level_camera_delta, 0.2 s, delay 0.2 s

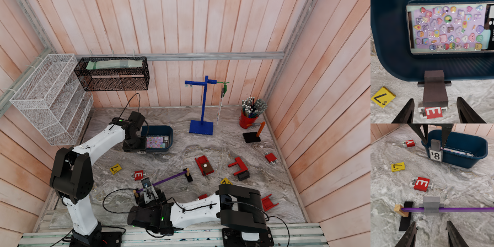R -151 782 276, -34 51 79, 92 -1 40, 38. L -234 793 489, 1 98 21, 100 -1 1, 54. Camera 893, 0 77 64, 100 0 0

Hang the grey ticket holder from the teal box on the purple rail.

R500500500500500500501 L499509508503499501499
